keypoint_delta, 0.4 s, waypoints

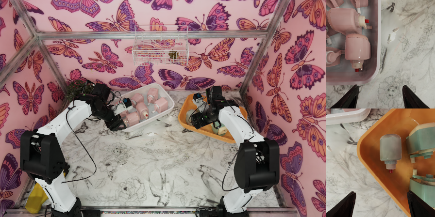R 175 727 529, -21 89 41, 90 0 44, 79. L -208 727 518, 42 88 22, 50 -2 -86, 68. Camera 879, -1 77 64, 100 1 0

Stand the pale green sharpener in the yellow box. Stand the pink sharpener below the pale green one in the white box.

done
